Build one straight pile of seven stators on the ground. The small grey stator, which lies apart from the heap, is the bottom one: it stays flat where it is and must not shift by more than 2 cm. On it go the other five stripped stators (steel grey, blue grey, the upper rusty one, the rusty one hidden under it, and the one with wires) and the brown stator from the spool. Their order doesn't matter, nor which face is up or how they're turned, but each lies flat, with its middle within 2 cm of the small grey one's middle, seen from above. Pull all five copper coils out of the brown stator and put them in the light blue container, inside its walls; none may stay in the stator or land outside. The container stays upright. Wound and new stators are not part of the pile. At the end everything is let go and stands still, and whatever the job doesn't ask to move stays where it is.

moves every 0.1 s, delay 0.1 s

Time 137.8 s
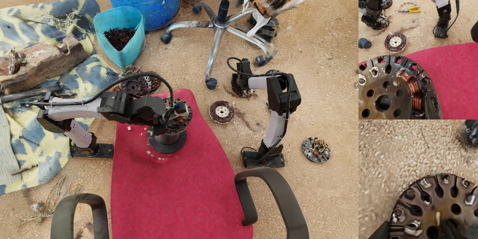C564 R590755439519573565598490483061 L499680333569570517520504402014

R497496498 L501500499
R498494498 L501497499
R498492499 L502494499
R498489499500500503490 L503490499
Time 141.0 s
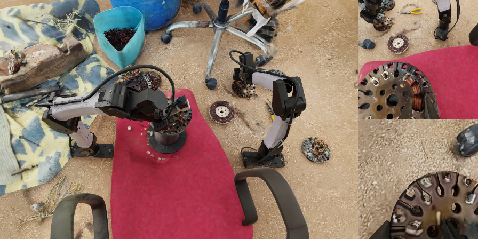C564 R589743438516575564598493484059 L499672333568572518521504402014

R500505498
R500505497
R500505497
R502502497 L496500509500498500490
R504499497 L492500518501496499490
R507495497498501500490 L482500538502491498490
R511491497 L470502557502486498490
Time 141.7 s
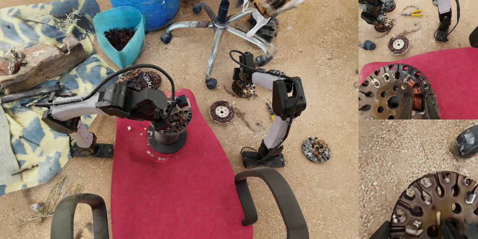C564 R589743438516575564598493484059 L499672335568570519523504403014

R517486499498502500490 L461501572503483498490
R521479503 L458501576504482498490
R525477505501502501490 L457506576505482499490
R527474508503502502490 L458511575504483500490
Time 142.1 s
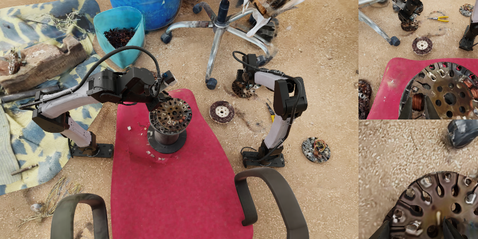C564 R595745435520579558598489482059 L489670359567566536544504410014

R531475508503502502490 L459515574504484500490
R534478507502502502490 L460516572503485500490
R537480506501502502490 L460518569502485500490
R538481506501502502490 L461519567501486500490
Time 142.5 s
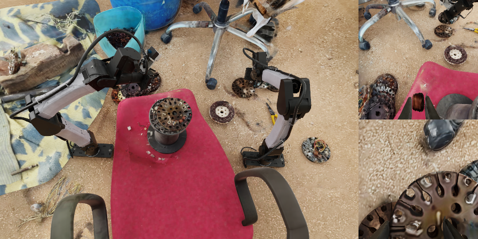C564 R607743436523580556597489477059 L475672387558560555565506425014

R538482506501502502490 L461521567501486500490
R537483507501501502490 L462523567501486500490
R536486507501501502490 L464528567500486500490
R534489507500501502490 L466535568498486501490
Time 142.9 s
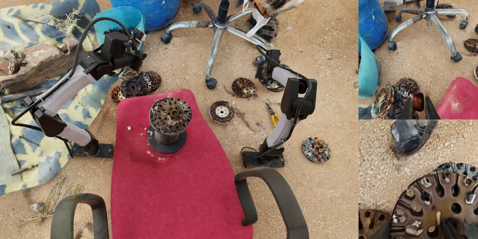C564 R622741436526581553595488471059 L462672412547553570581506442014

R529498507 L466539569497486501490
R524507508499499503490 L465539569497486500490
R514518509498498504490 L464537569497485500490
R506524511498498504490 L464535569498484499490
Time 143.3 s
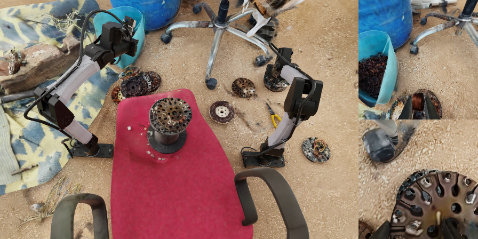C564 R634739435529580552594487467059 L449679437533550580591505459014

R499524512499497504490 L465528571499484497490
R496522512501497504490 L464519572501482496490
R496519510501497504490 L462515573502481495490
R496520505499498504490 L461515573502480495490
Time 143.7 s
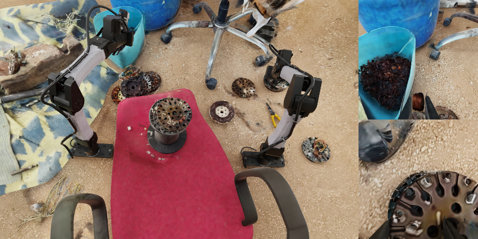C564 R635744438529580552594487467059 L438689461519549585597503476014

R495521500497498504490 L459519574502479495490
R495520500497498504490 L458521574502479495490
R495517499497498504490 L461534569500481496490
R495516499497498504490 L464546562497483497490
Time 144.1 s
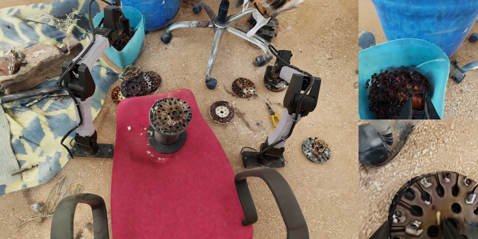C564 R635745439529580553594488468059 L427694487504545589600498497014

R495516499497498504490 L473565546492487499490
R495516499497498504490 L481577533490492500490
R496514499498498504490 L488573521489495501490
R497508499499499503490 L490564515490497501490
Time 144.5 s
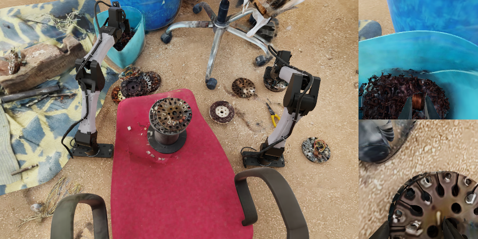C564 R635748439527581552594489469059 L421713502494551586600498509014

R499502499 L491546510493498501490
R499502499 L490534507495498500490
R499502499 L490521504496498500490
R499502499 L490513502497498500490
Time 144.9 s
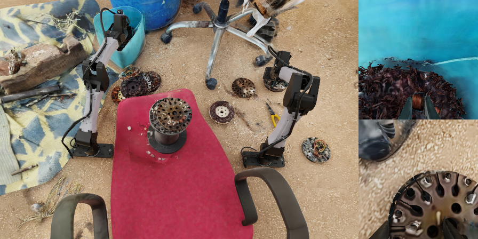C564 R635749439526581552595490469059 L420727505492556583600499509014

R499502499 L491510501497499500490
R499502499 L491510500497499500490
R499502499 L491512500497499500490
R499502499 L491514500497499500490
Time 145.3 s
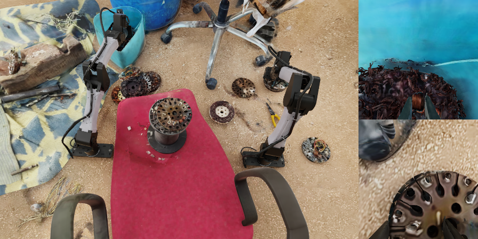C564 R635749439526581552595490469059 L420726506492556583600499510014

R499502499 L493514500497499500490
R499502499 L496512499497499500490
R499502499 L500509499
R499502499 L502501500
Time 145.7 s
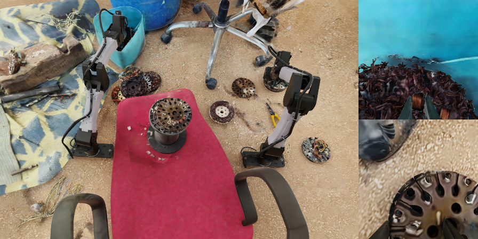C564 R635749439526581552595490469059 L417730506491558581599500511014

R499502499 L502494501
R499502499 L502492501
R499502499 L502495500
R500502499 L502497499
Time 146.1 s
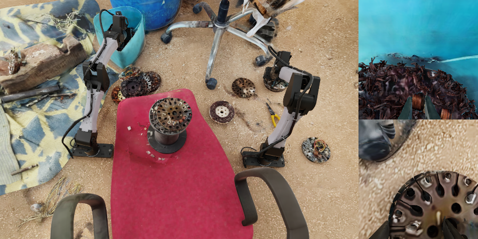C564 R635749439526581552595490469059 L418731506491558581599500512014

R500502499 L502497499
L501498500
L500498500
L500498500
L500498500
L500498500
R500502499 L500498500
L500498500
L500498500
L500498500
L500498500
R497499499499500500517 L500498500500501500516
R495496500499500500517 L500497500500501500516
R494492500499500500515 L501487497502501500513
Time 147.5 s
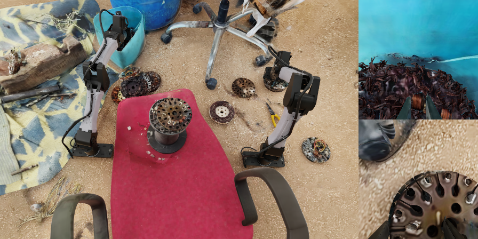C564 R635749439526581552595490469067 L418731506491558581599500512023

R493488501 L502477495503500499500
R494483501 L501454489506500499500
R496477502 L500430485510500498500
R492470501 L504409476513501498500
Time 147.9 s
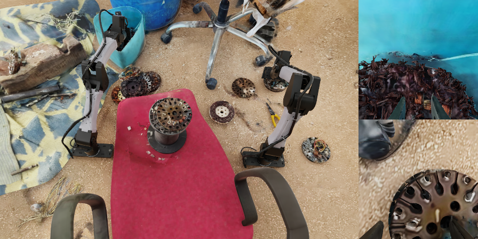C564 R634748439525582551595490469075 L417728504491558581599500511029

R488465500502499499500 L509402468514502498500
R476471499503497500500 L520420451509506500500
R466480497504496500500 L530442438505510502500
R456494491503495500500 L536467428500513504500
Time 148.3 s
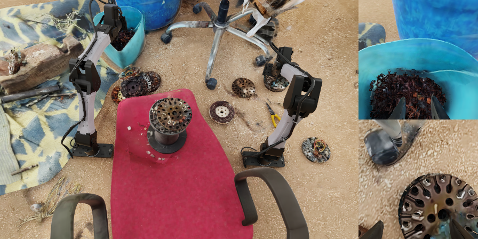C564 R631740439525581554595491470075 L420699493495547588600495508029

R451508484501495501500 L538479425498514505500
R447516480499495501500 L539484424497515505500
R446516479500495501500 L539483424497516505500
R446514480501496501500 L538483423497516506500
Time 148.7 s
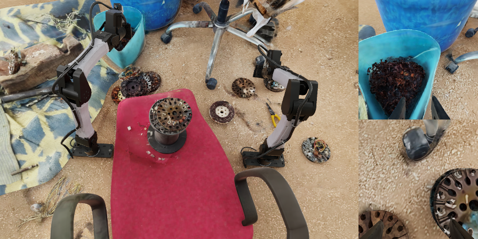C564 R616740437519578560597493477075 L434690469506549587600498494029

R447513479501496501500 L537484423497516506500
R451513480501497500500 L536486423497516506500
R454513480500497500500 L535488424497515506500
R461513482500498500500 L534489424497515506500
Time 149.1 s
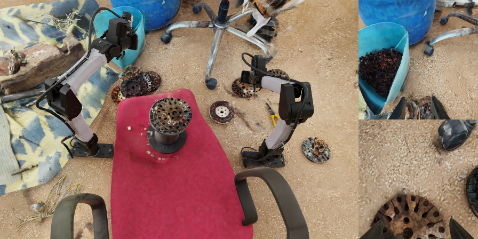C564 R598744432513576564599496485075 L448683443520553582597501475029

R467512483500499500500 L532489425498514506500
R477516485500500499500 L531489427498512506500
R484520487 L530489428498511505500
R493522488498501498500 L530488430498510504500
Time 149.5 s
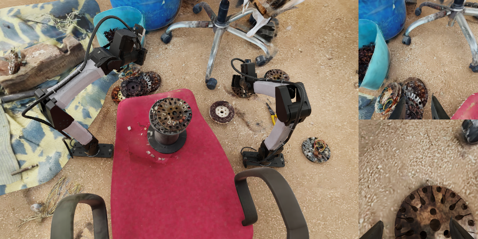C564 R587746430510573568599498488075 L462678417533558574590505456029

R497524489496501498500 L530481431499510502500
R499524488494501498500 L530476431500509500500
R499523488493500497500 L530476431501509499500
R499520489494500497500 L531481432500508499500
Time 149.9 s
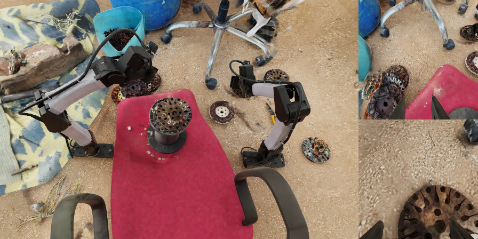C564 R586747430510571569599499487075 L475676391542564564580508440029

R499519489494500497500 L533489433499508501500
R499520489494500497500 L536497434499508502500
R499520489494500497500 L538503434498508503500
R499516490495500498500 L537503435498508503500
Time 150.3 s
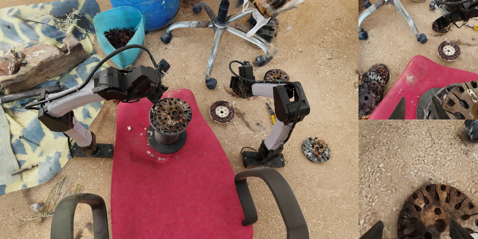C564 R586749429510572568599498487075 L487671365551567555569507428029

R500508494497500499500 L537501436499508502500
R500503497 L532505445499505501500
R500502498 L528509453500503501500
R500502499 L519512469
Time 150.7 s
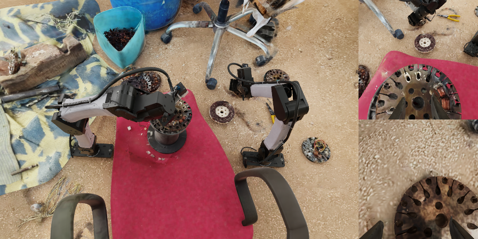C564 R586752427511574566599496487075 L499672342555570545558507419029

R500501499 L515513479
L508509491502496500500
L504505498502497500500
L502503502502497500500
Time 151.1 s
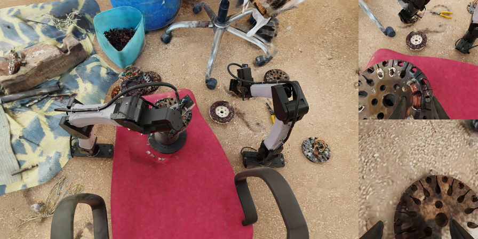C564 R586752427512574566599496487075 L503674334556571544557506418029

L502503503503498500500
L502503503503498500500
L502503502503498501500
L502504501
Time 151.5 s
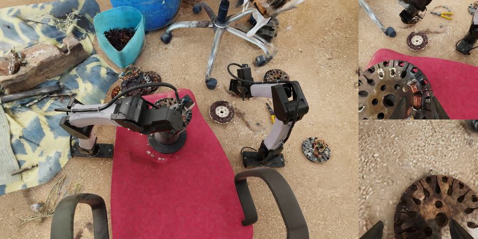C564 R586752427512574566599496487075 L503674335555570545558506419029

L502504500
L501503500
hold
hold
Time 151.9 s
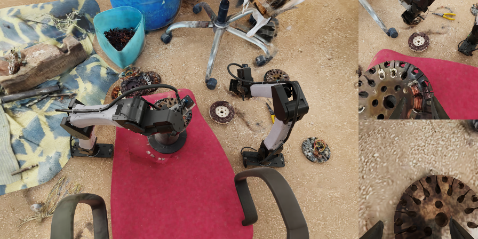C564 R586752427512574566599496487075 L503675335555570547559507420029

hold
hold
hold
hold
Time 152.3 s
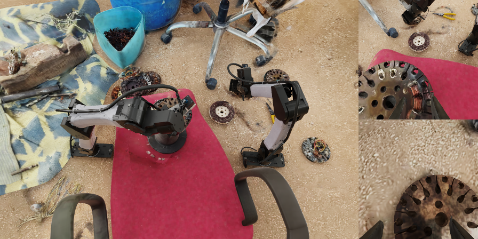C564 R586752427512574566599496487075 L503675335554570547559508420029

hold
R499505501500500499500 L499505499
R499511502 L499510499499501499500
R499515502499500498500 L498513499
R499515502 L493507501
R500511503499500498500 L491498501498501497500
